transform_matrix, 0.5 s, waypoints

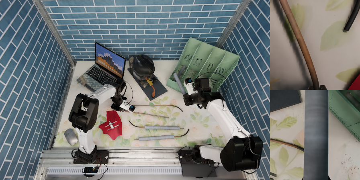R 316 -269 147, 46 12 -88, 24 -97 -1, 18. L 292 133 35, -16 -21 -97, -87 49 4, 5. Camera -90 36 935, 51 1 -86, 0 -100 -2
right matrix: 0.855 0.244 0.457 0.316 0.211 -0.970 0.123 -0.269 0.473 -0.009 -0.881 0.147; gripper: 0.018
left matrix: -0.466 -0.871 -0.157 0.292 -0.847 0.490 -0.205 0.133 0.256 0.038 -0.966 0.035; gripper: 0.005

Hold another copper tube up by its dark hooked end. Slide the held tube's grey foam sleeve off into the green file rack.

right matrix: 0.741 -0.526 0.419 0.342 -0.457 -0.851 -0.260 -0.251 0.493 0.001 -0.870 0.147; gripper: 0.001
left matrix: -0.436 -0.890 -0.133 0.298 -0.863 0.455 -0.221 0.128 0.257 0.019 -0.966 0.014; gripper: 0.024
